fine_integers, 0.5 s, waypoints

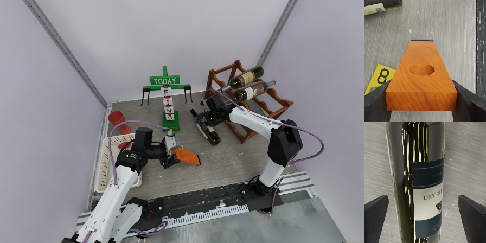R 383 -126 94, 43 15 -89, 33 -94 0, 85. L 195 97 202, 8 -88 -47, -100 -9 0, 62. Camera -27 107 824, 53 -8 -84, -17 -99 -1
38339,-12591,9430,-29426,-4995,-7078,8516,19473,9738,20236,16453,-14946,9827,6194

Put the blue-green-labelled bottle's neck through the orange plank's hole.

38332,-11724,9278,-29199,-5196,-7300,8546,19488,9736,20240,16468,-14947,9826,3969
